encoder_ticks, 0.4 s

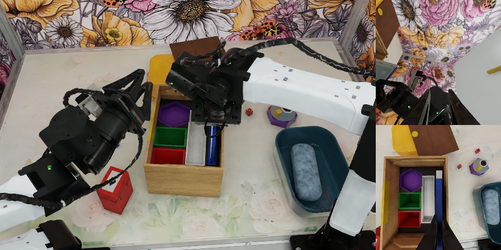R joints 56 97 90 -68 26 60, 263 -48 197, 48 -7 -87, -14 -99 0, 7. L joints -53 42 29 22 -21 -105, 234 102 348, 85 -51 15, 4 35 94, 32. Camera -240 47 813, 61 -4 -79, -6 -100 0
2681,3151,3070,1270,2341,2735,7,1451,2522,2378,2301,1808,859,32

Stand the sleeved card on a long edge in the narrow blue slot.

2637,3182,3107,1236,2247,2697,0,1451,2522,2378,2301,1808,859,33
